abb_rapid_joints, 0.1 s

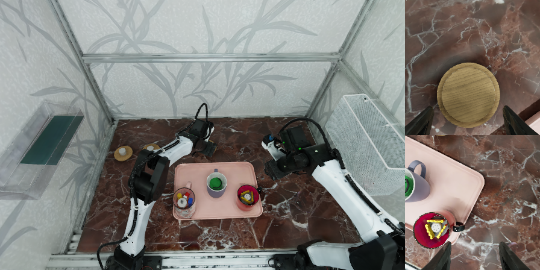R joints 17 75 72 -61 -2 -11, 290 -213 200, 39 16 -91, 46 -89 4, 54. L joints -27 129 100 -25 0 1, 502 37 57, 50 -28 -82, -49 -87 0, 84. Camera -116 57 889, 64 -1 -77, -1 -100 0
T_ROB_R: MoveAbsJ [16.5,75.2,71.8,-60.6,-2.3,-11.4], vmax, fine, tool0;
T_ROB_R: g_MoveTo 53.8;
T_ROB_L: MoveAbsJ [-26.8,128.8,99.7,-25.0,-0.3,1.1], vmax, fine, tool0;
T_ROB_L: g_MoveTo 83.5;

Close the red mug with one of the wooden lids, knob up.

T_ROB_R: g_MoveTo 52.7;
T_ROB_L: MoveAbsJ [-27.0,130.4,100.8,-23.2,-0.7,1.1], vmax, fine, tool0;
T_ROB_L: g_MoveTo 84.3;
